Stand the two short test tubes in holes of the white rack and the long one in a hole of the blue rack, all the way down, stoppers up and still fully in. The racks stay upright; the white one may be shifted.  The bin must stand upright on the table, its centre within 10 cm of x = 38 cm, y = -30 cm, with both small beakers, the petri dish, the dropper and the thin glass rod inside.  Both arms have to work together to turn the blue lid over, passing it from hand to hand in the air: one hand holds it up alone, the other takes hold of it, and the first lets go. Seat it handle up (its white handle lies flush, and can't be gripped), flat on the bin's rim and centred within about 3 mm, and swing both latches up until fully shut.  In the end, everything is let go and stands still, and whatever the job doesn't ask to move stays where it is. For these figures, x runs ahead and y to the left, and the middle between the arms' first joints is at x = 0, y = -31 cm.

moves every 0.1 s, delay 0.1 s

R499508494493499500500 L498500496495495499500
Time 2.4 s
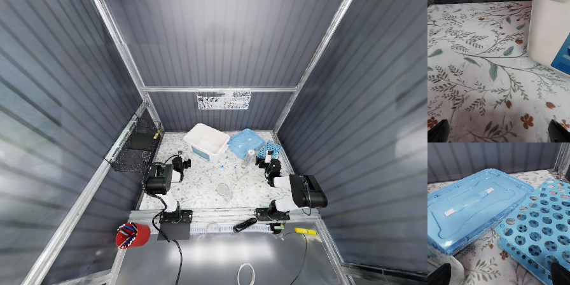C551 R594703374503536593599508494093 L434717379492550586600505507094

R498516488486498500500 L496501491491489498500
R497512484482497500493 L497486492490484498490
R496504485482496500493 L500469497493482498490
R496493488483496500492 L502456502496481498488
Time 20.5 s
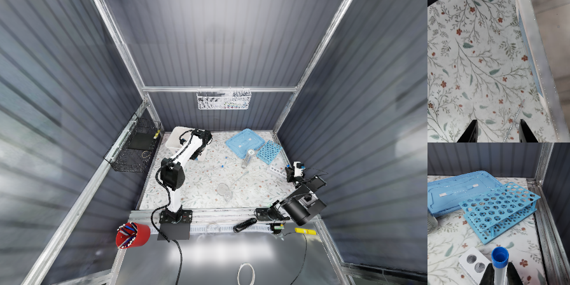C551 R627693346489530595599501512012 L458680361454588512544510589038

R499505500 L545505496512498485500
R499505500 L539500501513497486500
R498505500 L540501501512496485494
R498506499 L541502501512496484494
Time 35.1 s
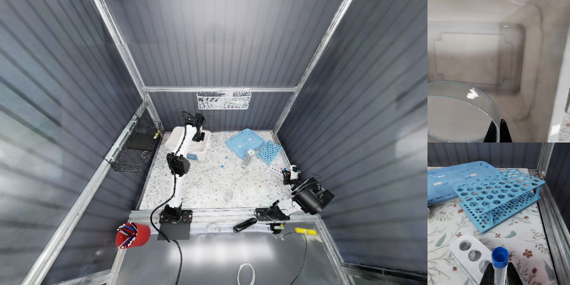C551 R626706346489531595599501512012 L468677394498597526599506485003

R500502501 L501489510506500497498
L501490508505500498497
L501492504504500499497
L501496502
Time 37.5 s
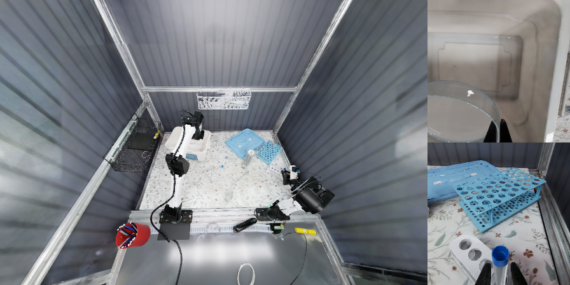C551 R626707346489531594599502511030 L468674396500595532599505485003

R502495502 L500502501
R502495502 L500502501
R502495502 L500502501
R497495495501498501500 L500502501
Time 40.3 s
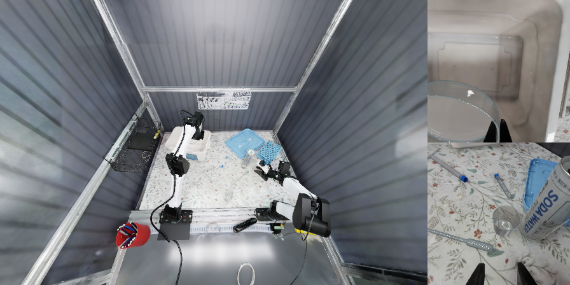C551 R571702349435553555559489580030 L468675396500595531599505485003

R466498516499488496500
R465499516499488496500 L498506502499502500497
R464499516499488496500 L497512505499504500497
R461500515499487496500 L496518508498507499498
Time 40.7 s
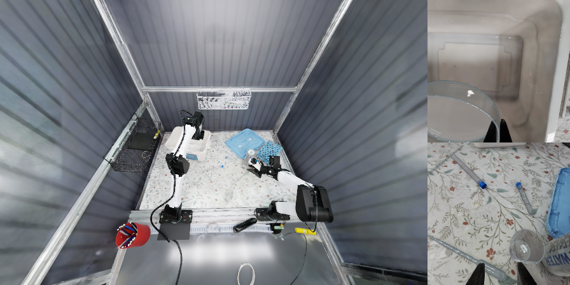C551 R558704352429557540543491590030 L468675397500595531599505484003

R475499512500492497500 L497516507498506499498
R475500511500492497500 L494519507498506499498
R471501510499491496500 L493527507496507499498
R462502511498488496500 L491535505494508499497
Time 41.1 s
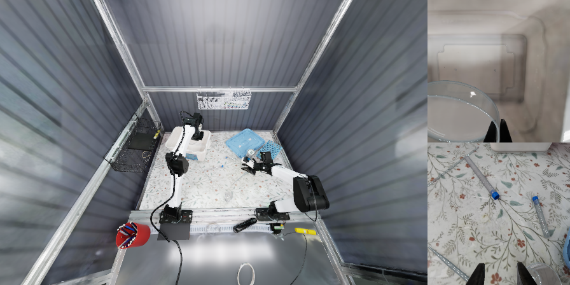C551 R548704355426560531532491594030 L466682398500596528598506480003

R472502508498491497500 L493524506496507499498
R473504506498491497500 L492527505496506499497
R470505505497490497500 L492531503495507499498
R461505507498487496500 L489537501493507499497
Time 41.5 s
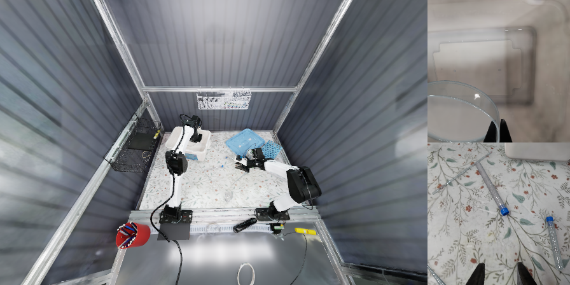C551 R536705357425563520520493598030 L462689399500597523597506475003

R471503505499490497500 L491529501495505499498
R473505505499490497500 L491529502495505499498
R471507504498489497500 L492532500494506499498
R462509507498487496500 L490538499493506499498
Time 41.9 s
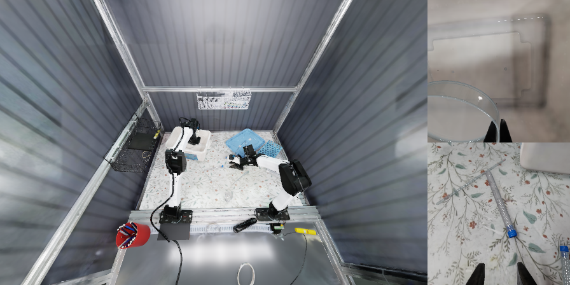C551 R525707359424565510508495599030 L458697400499598518596506471003

R471507502498490497500 L492533497493505499498
R473507501498490497500 L491534496493505498497
R472509501498489497500 L492534497493506498498
R467511504498488497500 L492536495493506498497
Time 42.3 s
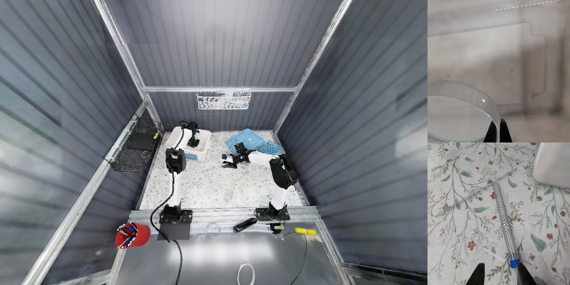C551 R514709361425566500497496600030 L455706399499599512594505467003

R474510500498490497500 L493532495493505498497
R480510497498492497500 L495529493493504498498
R485508499498493498500 L498525494494504498498
R484508501499493498500 L498524493494504498497
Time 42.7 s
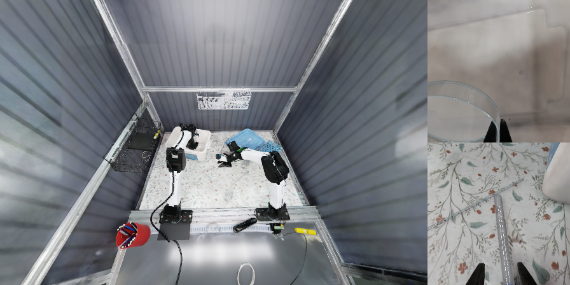C551 R505711362427568493488498599030 L452714399498600508593504464003

R486509500499493498500 L498523492494503498497
R489507498498494498500 L498522491494503498497
R491507498498495498500 L499519491494502498497
R493506498499496499500 L500517491494502498498
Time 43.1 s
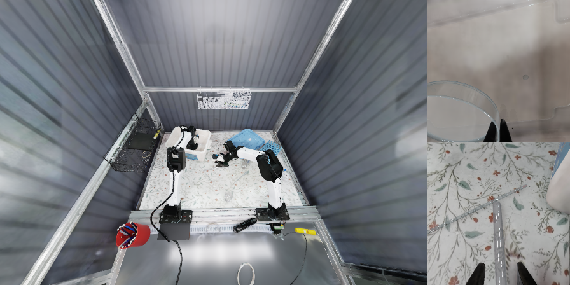C551 R500713362428569489483498598030 L451718399498600505592504462003

R493506498499496499500 L500517491494502498498
R493506498499496499500 L500516491494501498497
R492506500499496499500 L500514492495501498497
R495505499499497499500 L500511492495501498497
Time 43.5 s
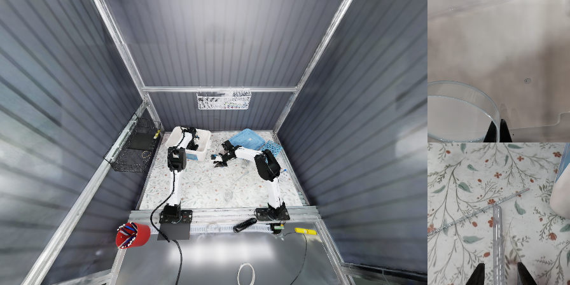C551 R498714363429569487480498598030 L451721398498600502592503461003

R498504498 L500508493496501498497
R500503498 L500506493496501498498
R501503498 L500505494497501498498
R500503499 L500505494497501498497
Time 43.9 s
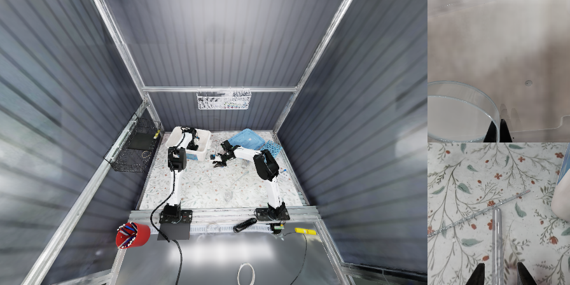C551 R497715362429569486479499598030 L451722398497600502592503461003

R500502499 L500505494497500498497
L500505494497500498497
L500505494497500498497
L501504494497500499497
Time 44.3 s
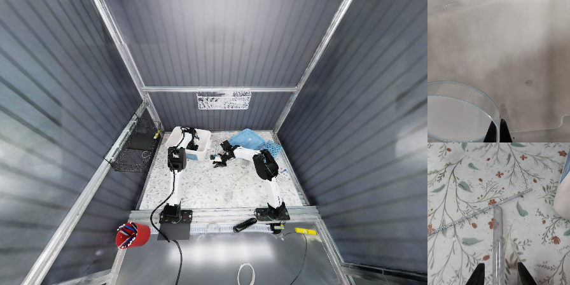C551 R498715362430570485478500598030 L451722398499600501592501461003

L501504495
L501502497
L501501498
hold
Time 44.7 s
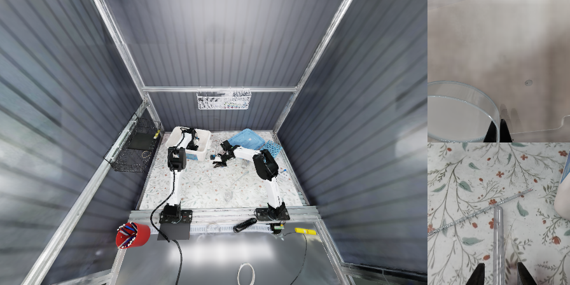C551 R498715362430570485478499598030 L451723397499600500592500461003

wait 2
L500500499500500500514
L501500499500500500514
L501500499500500500511
hold
